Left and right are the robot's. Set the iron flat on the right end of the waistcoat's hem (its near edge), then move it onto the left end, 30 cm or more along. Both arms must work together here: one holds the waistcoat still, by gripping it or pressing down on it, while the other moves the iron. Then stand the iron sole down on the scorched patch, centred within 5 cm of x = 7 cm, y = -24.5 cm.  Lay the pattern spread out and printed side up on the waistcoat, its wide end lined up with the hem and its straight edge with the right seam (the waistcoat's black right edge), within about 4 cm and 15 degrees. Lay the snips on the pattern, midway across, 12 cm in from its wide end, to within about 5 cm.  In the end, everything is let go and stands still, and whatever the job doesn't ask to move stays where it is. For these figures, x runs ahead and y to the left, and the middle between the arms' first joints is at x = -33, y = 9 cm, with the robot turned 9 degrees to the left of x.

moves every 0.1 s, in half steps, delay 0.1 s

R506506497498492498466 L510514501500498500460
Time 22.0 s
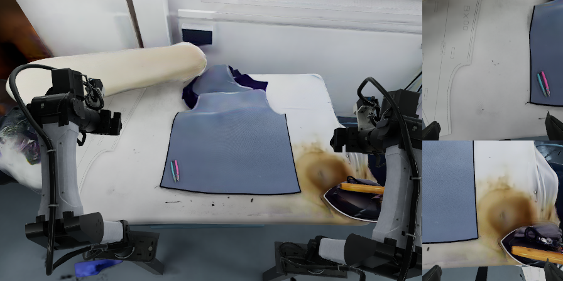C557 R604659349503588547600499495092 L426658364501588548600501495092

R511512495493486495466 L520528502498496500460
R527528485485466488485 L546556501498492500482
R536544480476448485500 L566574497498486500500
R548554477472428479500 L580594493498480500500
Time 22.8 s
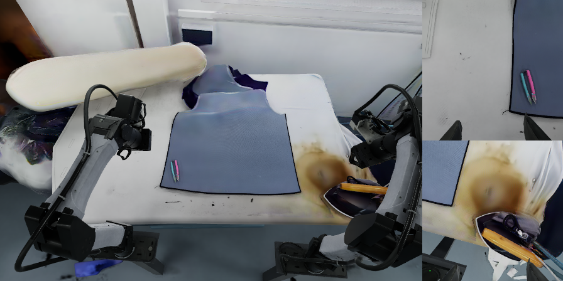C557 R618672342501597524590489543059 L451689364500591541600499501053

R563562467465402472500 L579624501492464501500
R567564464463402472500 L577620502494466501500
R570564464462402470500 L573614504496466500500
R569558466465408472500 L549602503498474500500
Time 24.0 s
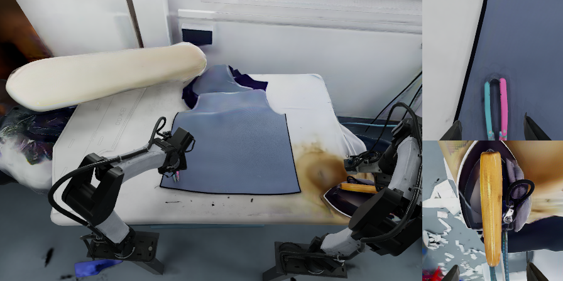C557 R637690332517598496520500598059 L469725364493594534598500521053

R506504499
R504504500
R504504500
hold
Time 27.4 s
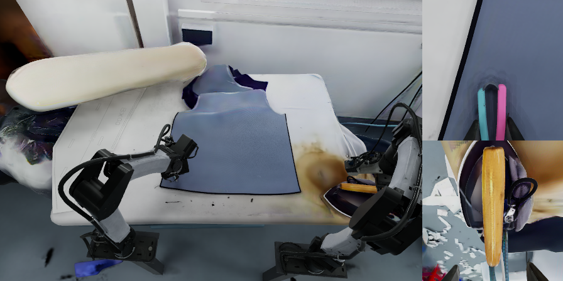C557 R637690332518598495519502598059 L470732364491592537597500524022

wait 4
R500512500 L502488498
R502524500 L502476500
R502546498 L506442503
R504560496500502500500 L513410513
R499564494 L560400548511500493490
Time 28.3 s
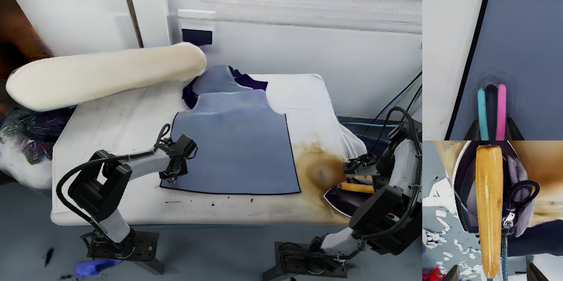C557 R639698332518598496519501598059 L467729360487595528597507523022

R497558494 L600404582519500490490
R498540496 L633436592517500492490
R498526496 L636472588510498497490
R498510498 L638486587508496499490
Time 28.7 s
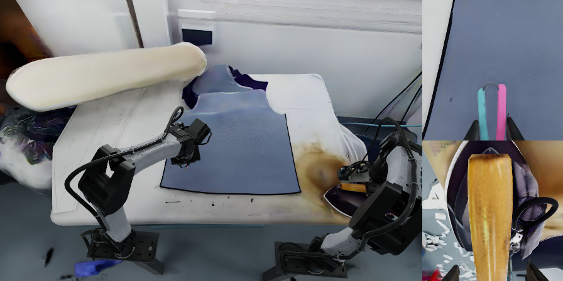C557 R638707332518598495520501598059 L486719372492594532598501521022

R500504498 L639482591510494499490
L639476593514494498490
L639476593516494498490
R500498500500500500495 L620498581514496498490
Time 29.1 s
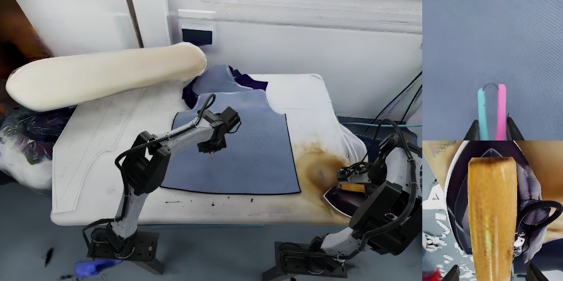C557 R638707331518598495520501598059 L509718384491595530598502522022

R500498500500500500495 L602518571514496498490
R500498500500500500490 L559540546512496499490
R500498500500500500492 L531552529512496499490
R500498500500500500460 L510544517512498501490
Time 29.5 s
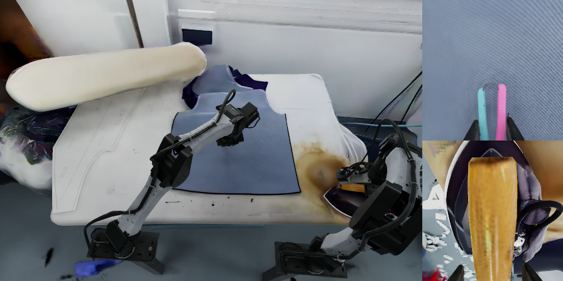C557 R638707331518598495520501598047 L522725392493594533597499523022

R500498500500500500460 L501542508509498505490
R500498500500500500474 L494532503505498508490
R500498500500502500476 L499518506507498505490
R500498500500502500476 L499514506507500505490
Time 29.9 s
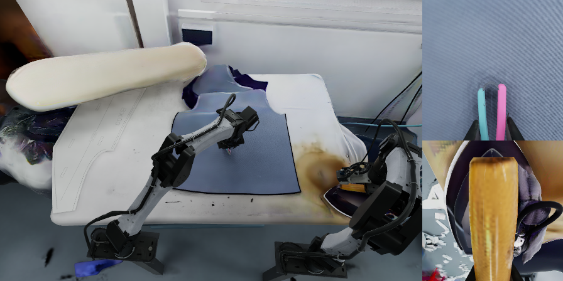C557 R638707332518598495519502598025 L522729392493594533597499524022

R500498502500502500476 L499512506507500507490
L498510504507500507521
L499508506507500505521
L499508506507500505517
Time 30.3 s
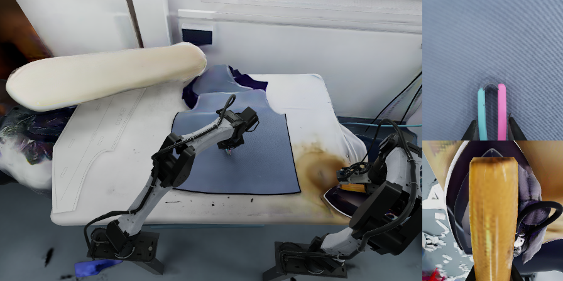C557 R638707332518598495519502598025 L522730393493594534597499524041

L498508502505500506500
L498498500
L500488498
L500458496
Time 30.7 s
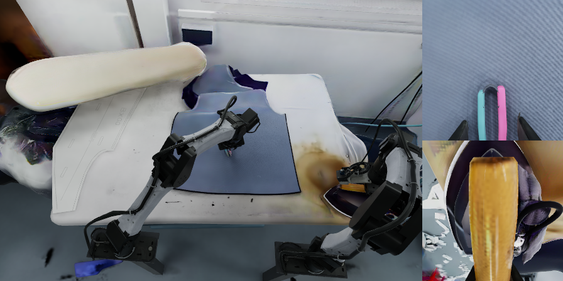C557 R638707332518598495519502598025 L522730393491593536597500523041

L500432496
L476414499505500493500
L446408500509498491500
L415412495507498491500
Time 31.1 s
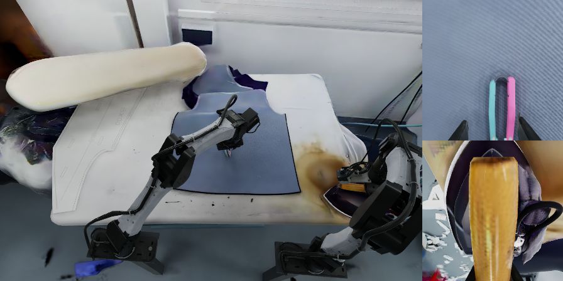C557 R638707332517598495520502598025 L517728388486594532597506523041

L406408502509500489500
L418424509507500491500
L440442505505504493500
L472458503503506494500
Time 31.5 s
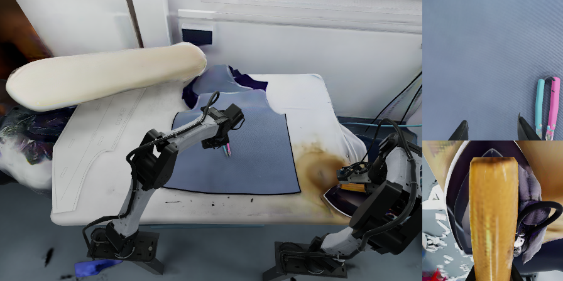C557 R638707332517598495520502598025 L503720388487593534597504526041

L488462501503506494500
L497460506505504491500
L497458508505502489500
L497454508505502489500
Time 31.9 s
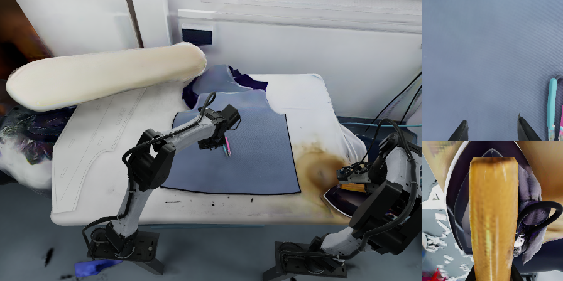C557 R638707332517598495520502598025 L502721387486593534597506524041

L497454508505502489500
L499460508505500491500
L500478504501500494500
L502496500
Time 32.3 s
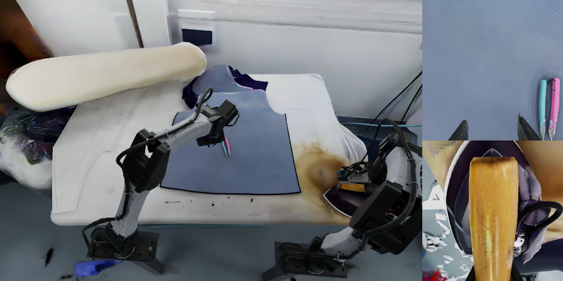C557 R638707332517598495520502598025 L502715389490593536597501524041

hold
hold
hold
hold
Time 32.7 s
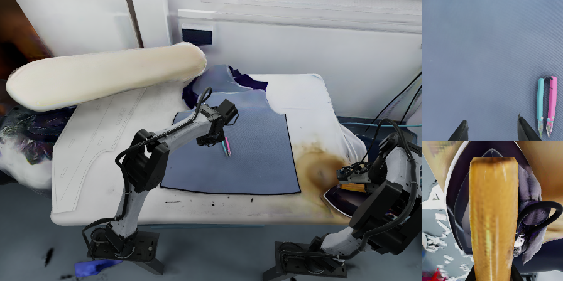C557 R638707332517598495520502598025 L502716388491593536597500523041

R500488500 L490500503498504496460
R500480500 L482500504497506490460
R492450503 L456502505490516479483
R485422506502496498490 L438500503484524468500
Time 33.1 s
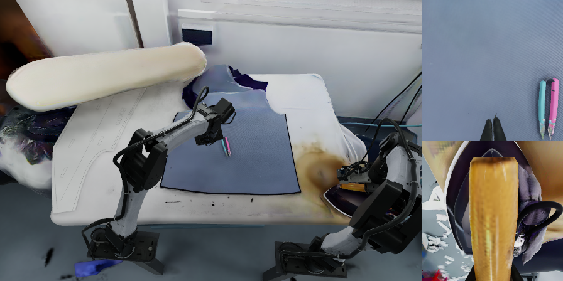C557 R638707332515599493522503598025 L499716390496594534598496522000

R444422518505492493490 L420498505477534456500
R414430544513488487490 L416502501474544447500
R388438561520488484490 L421506497471552441500
R374440558522492483490 L429506492473556435500
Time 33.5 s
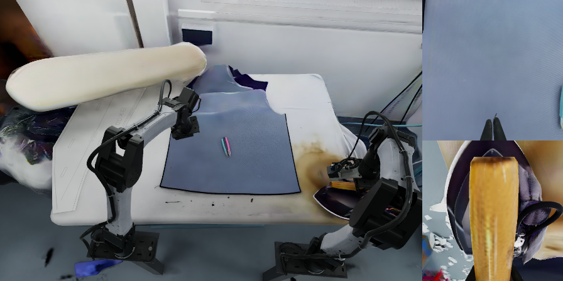C557 R623704336512599488513511599025 L479716394521595523596475514000

R366440545521496486490 L450512487475556436500
R367444537519500486490 L467522494481554438500
R372444540521502488490 L496550504491542453500
R375446550523502487490 L515568506500530468500
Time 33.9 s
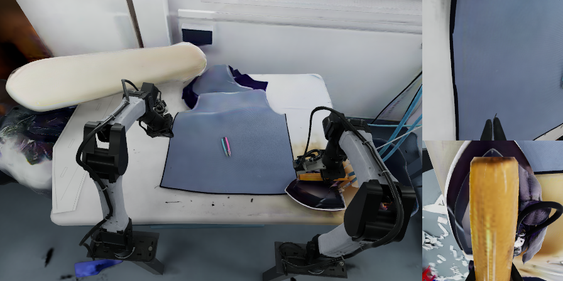C557 R596702341514598489505511599025 L466719393549587503587451502000

R381454555521502490490 L520568502502518482500
R387464553519502490490 L521568492497512488500
R431492534515504492490 L516570480491508493500
R470514519515506492490 L514566478489506495500
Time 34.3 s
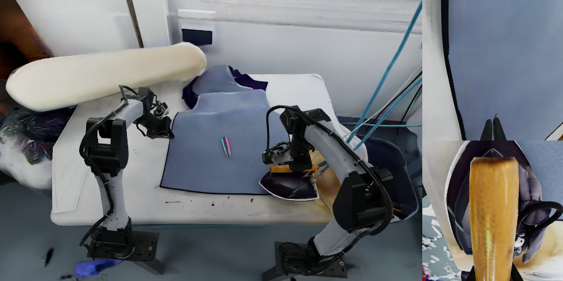C557 R574703349516598493501507600025 L467725396554584504584446493000

R501516510513506493490 L512556477489504495500
R518516502511502489490 L510550477489504495500
R523510493505498489490 L510544477489502495500
R521508488503496490490 L510542479489502495500
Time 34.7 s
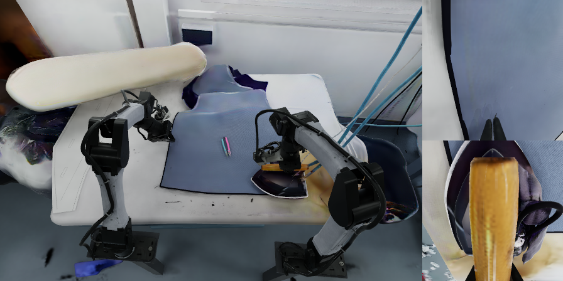C557 R572707351516599497505502600025 L467729394554584503584446493000

R521506488501496492490 L510538481489502495500
R521506488501496492490 L512534483491502495500
R521506490501496492490 L512532483492502497500
R521504490499496492490 L510532481490502497500
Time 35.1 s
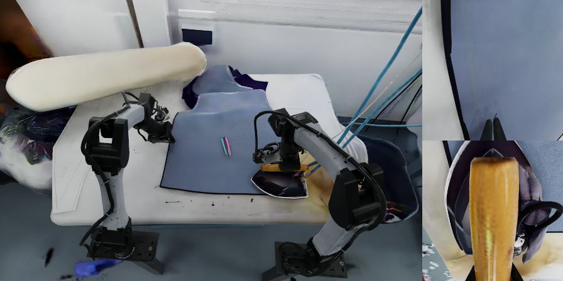C557 R572707351516599497505502600025 L467730394555584503584446493000

R521504490499498492490 L510530483490502497500
R521504490499498492490 L509526487492502497500
R519504490499498492490 L505518491494502497500
R519504490499496492490 L503510494
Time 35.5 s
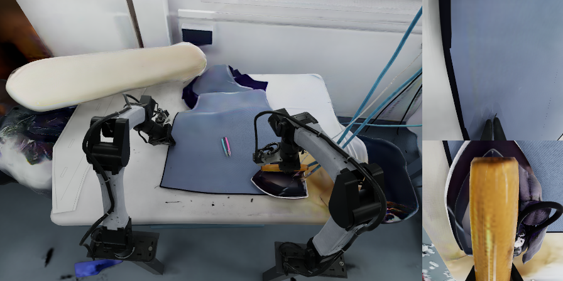C557 R572707351516599498505501600025 L468732393556583501583444494000

R519504490499498492490 L501510494
R519504490499498492490 L500510496
R519504490499498492490 L500510496
R519504492497498492490 L500508496
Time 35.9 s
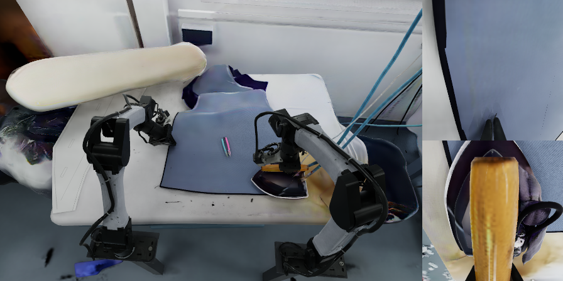C557 R572707351516599499505501600025 L468732393557582500582443494000

R519504492497498492490 L498508496
R519504492497498492490 L498508496
R519504492497498492490 L498508496
R511504491497498494507 L498508496
R503504492497498494500 L498508496
R481504490498498498500 L498508496
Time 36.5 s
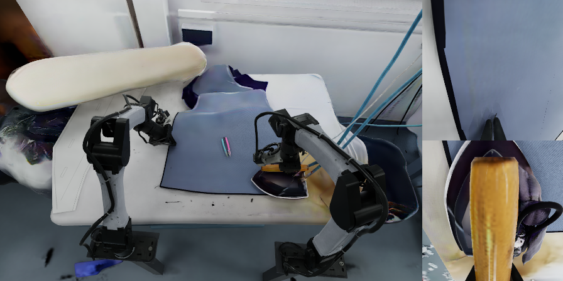C557 R572707351516599499505500600025 L468732393557582500582443494000

R461504490498498502500 L498508496
R433504491499500508500 L498508496
R400504489498500518500 L498508496
R370504488497500528500 L498508496
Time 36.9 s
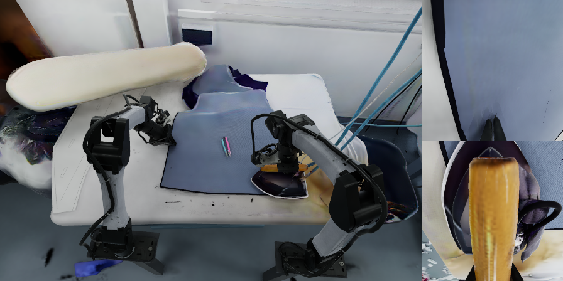C557 R570706351522598501505498600025 L468732393557582500582443494000

R345506485494502537500 L498508496
R333506484493504543500 L498508496
R325506483491506549500 L498508496
R319506482490508553500 L498508496
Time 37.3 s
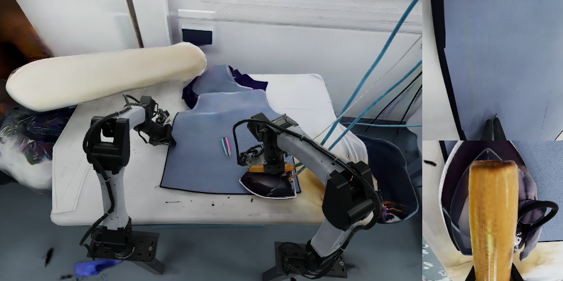C557 R556706351519598505503494600025 L468732393557582500582443494000

R314506478488508556500 L498508496
R312506474486506556500 L498508496
R312504470484506556500 L498508496
R311504466482506556500 L498508496
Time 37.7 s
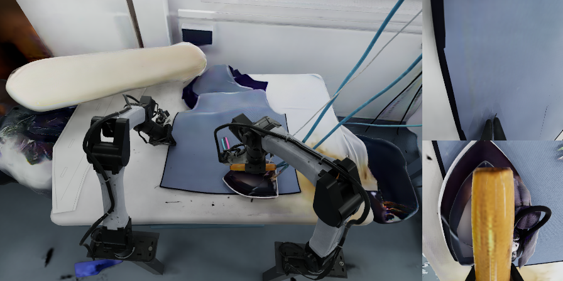C557 R539707352506599509507491599025 L468732393557582500582443494000

R315504464482504554500 L498508496
R315504462482504552500 L498508496
R316502458479502551500 L498508496
R318502456479500551500 L498508496
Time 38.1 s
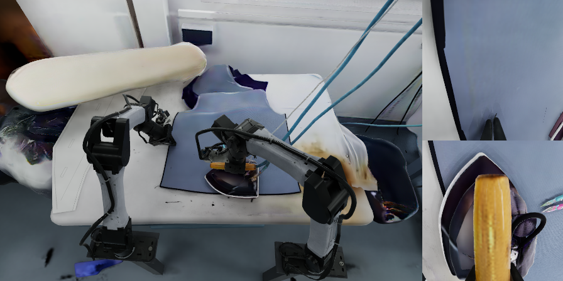C557 R520707353493599512513489599025 L468732393557582500582443494000

R320502453479500551500 L498508496
R322502451479498549500 L498508496
R323502449479498547500 L498508496
R325502447479496545500 L498508496
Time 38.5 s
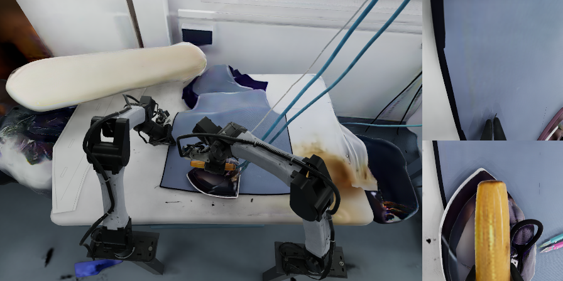C557 R501708354479596516518488598025 L468732393557582500582443494000

R325502445479496543500 L498508496
R329502444481494542500 L498508496
R333502442481492542500 L498508496
R349502440480490536500 L498508496
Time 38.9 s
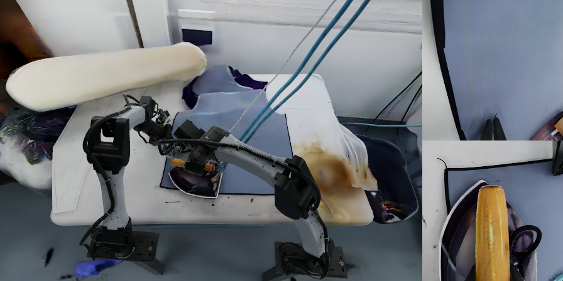C557 R482708355467592520523488596025 L468732393557582500582443494000

R364502438479490532500 L498508496
R385504438479488528500 L498508496
R401504439479488526500 L498508496
R417504439479486524500 L498508496
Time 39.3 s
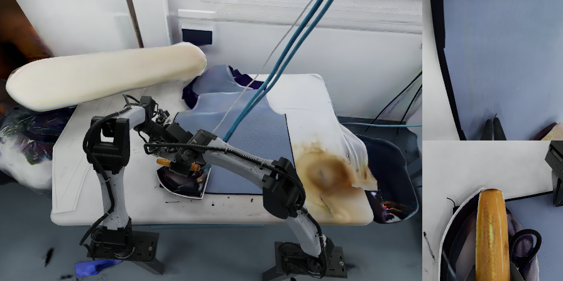C557 R473708355462590521527489596025 L468732393557582500582443494000

R427504438480484522500 L498508496
R433504437480482520500 L498508496
R434504435480482518500 L498508496
R434504435480480518500 L498508496
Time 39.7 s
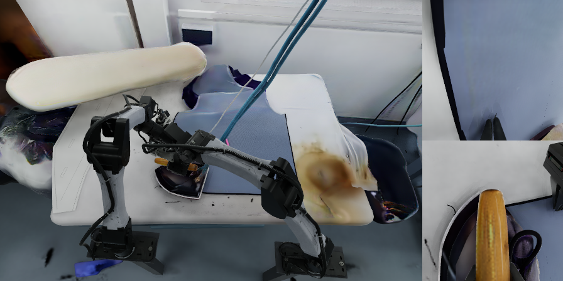C557 R472708356461589522528489595025 L468732393557582500582443494000

R434504435480480518500 L498508496
R434504435480480518500 L498508496
R434504435480480518500 L498508496
R466504468479486514490 L498508496
R498504498477490511490 L498508496
R500494496479488512490 L498506498
R493488487481488512490 L498504498
R498466478485488512490 L498500500
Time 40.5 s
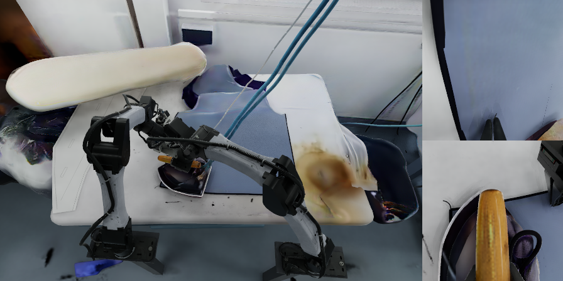C557 R476707360461590519529493595025 L468732393557582500582443494000

R500442468485486512490 L500496502
R528430465488490515490 L501488506
R555418472490494519490 L501482510
R588420476492500523490 L501472512
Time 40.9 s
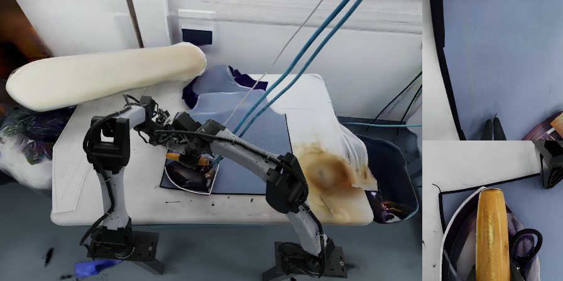C557 R486707360466593515531496595025 L468732392557582498582443495000

R603422485497504525490 L502462514
R609422488501506526490 L502448518508500503500
R610422492503506528490 L503434524512500503500
R610420496505506530490 L497414528514502502540
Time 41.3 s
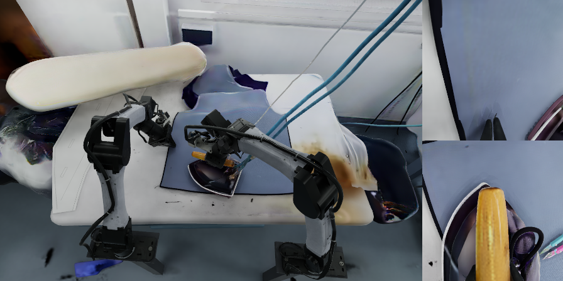C557 R511707361470594516541498591025 L468731390557582494582443498000

R610420498507506529490 L493394529516502502540
R609420502509506529490 L471402531525522507534
R609420506511506527490 L445420528534538514513
R610420508513506527490 L421438531542556517506
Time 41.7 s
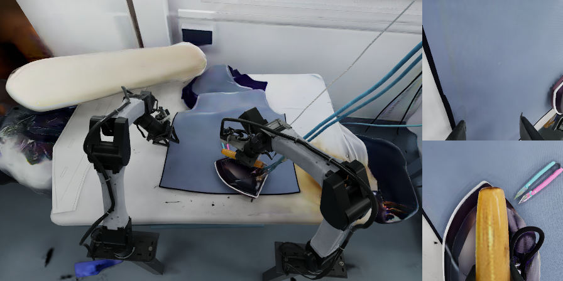C557 R537706362471594518552500585025 L467722389555583488583444492051

R612422510515506527490 L400458525540566520500
R614422510517504526490 L392472522539572522500
R612424512519504524490 L389482518539578524500
R608424516521502524490 L389480516539580524500
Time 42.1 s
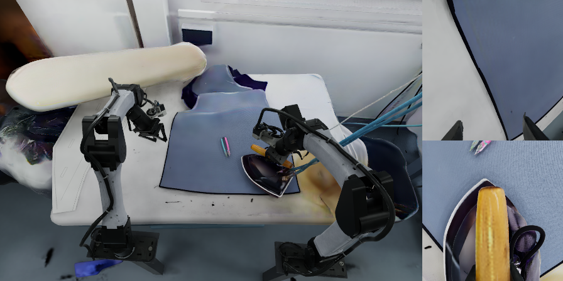C557 R564706364473594519563502577025 L452720389544588482579453460051

R607426518523502524490 L389476514539582526500
R605424523525502523490 L387476514537582526500
R604424529526502521490 L384476511533582527500
R605422539528500519490 L382474509531580529500
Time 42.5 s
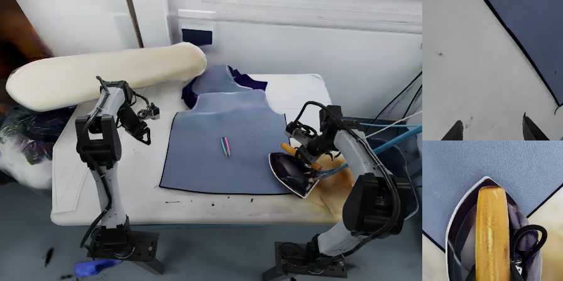C557 R590706362474595520572505569025 L437720389528594480560467427051

R606422553532502519490 L382472509531580529500
R595432560536500516490 L382470507531580529500
R585442561536498514490 L382466503531582529500
R540466552534494514490 L385456497529580529500
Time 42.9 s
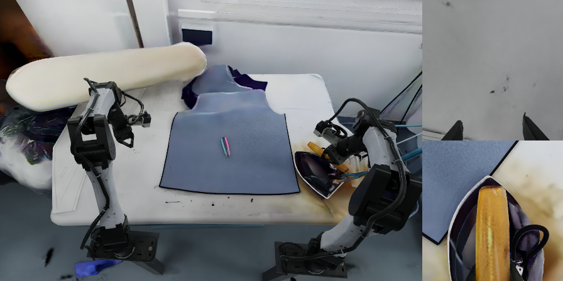C557 R612706364476594523578505562025 L420724388511598483530480407051

R505486548532490517490 L387444496529578529500
R478494541528488517490 L401450499527570527500
R467500532524486517490 L413462497523564526500
R473498529522488516490 L441484496516544520500
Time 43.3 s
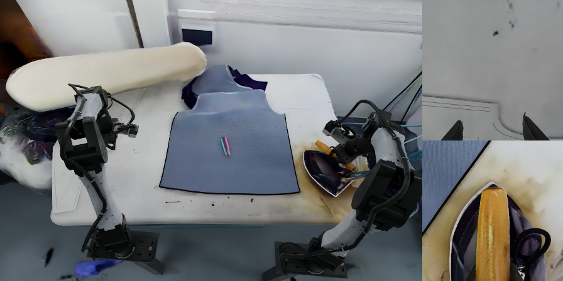C557 R615709366475593528579503561025 L406724388498600493497493400051

R475496525518488514490 L463496496512526515500
R475496525517488512490 L478490500509512511500
R477496525515488512490 L482478504511506509500
R475496525515488512531 L483468508511502509500
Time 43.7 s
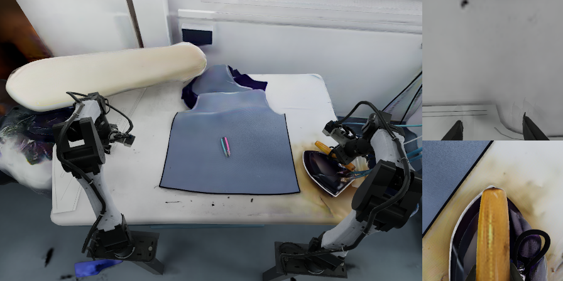C557 R615709366475592529579502561025 L403730387494600495486494401051

R477496525515488512531 L485462506511500507500
R473498515510488515517 L483460508511498507500
R474502503504492514500 L483458508511498507500
R482492500501496510500 L483458508511498507500
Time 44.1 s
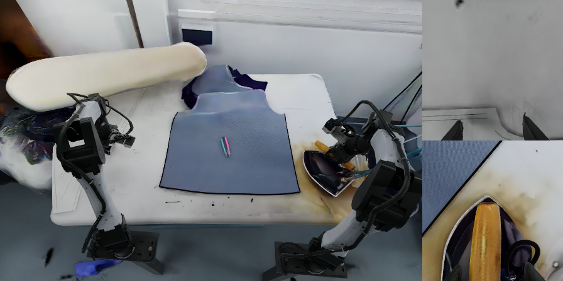C557 R614707370471589536576499565054 L403731387494600494485494401051

R491482495499498508500 L483458508511498507500
R501446488 L485460510511498507500
R509410491 L491468509509498505500
R487396491503508494500 L495482507504498504500
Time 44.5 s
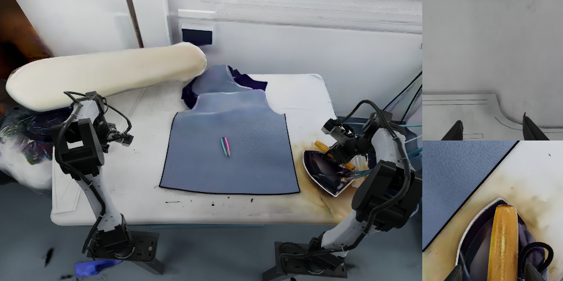C557 R612702367466589531575506566054 L401726387492600498486497401051

R454402481501514490500 L498494504
R412428465494522487500 L498498504
R391450460490528485500 L498498504
R394480451482534486500 L498498504
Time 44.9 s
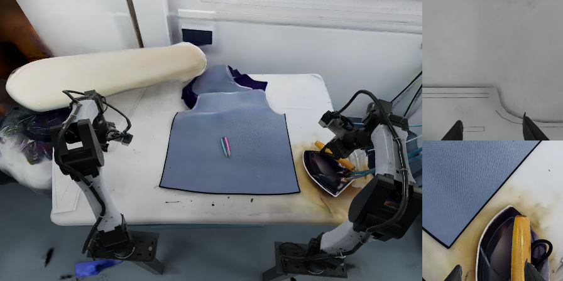C557 R598690363470590532576502565054 L401726387492600499486497401051

R413496455480538486500 L500498504
R446500468485536488500 L500498504
R469496477491534489500 L500498504
R494494487495528490500 L500498504
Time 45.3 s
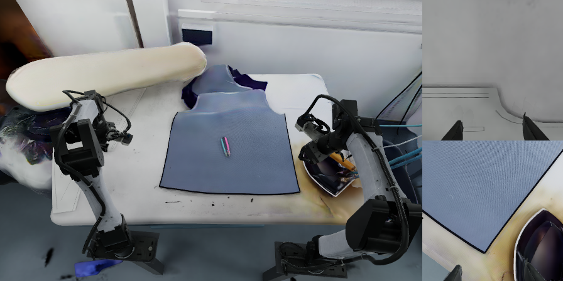C557 R584690357477594526582504557054 L401726387492600499486497401051

R505494491497520492500 L498498504
R511494495499514492500 L500498504
R510494495501510494500
R508494495501508494500
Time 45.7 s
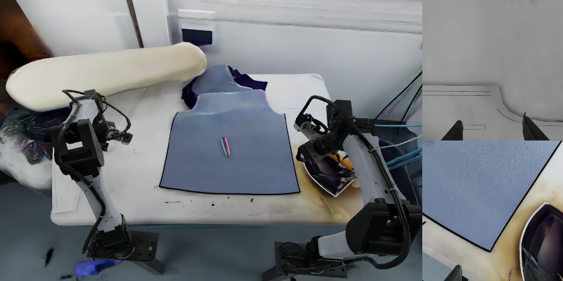C557 R583690357479594526585504552054 L401725388492600499486498401051

R508494495501508494500
R506494495502506496500
R506496497
hold
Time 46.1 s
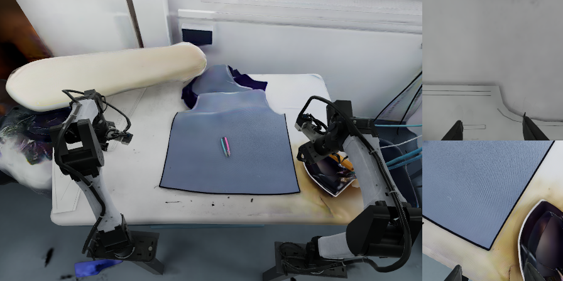C557 R584690357482595527587502550054 L401725388492600499486498401051

hold
hold
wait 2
R487504506 L500506496
R475510513498502498500 L499512492
